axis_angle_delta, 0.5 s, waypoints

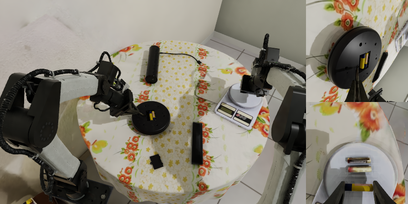R 553 -249 67, 48 3 -88, 3 -100 -1, 44. L 311 173 76, 27 -58 -77, 33 -69 64, 5. Camera -113 -15 712, 60 17 -78, 27 -96 0

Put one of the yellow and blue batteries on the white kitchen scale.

right position: 0.4 -0.2 -1.4; rotation: -0.57 -0.77 0.29 1.8; gripper: 3.4
left position: 0.0 0.0 0.0; gripper: 0.0
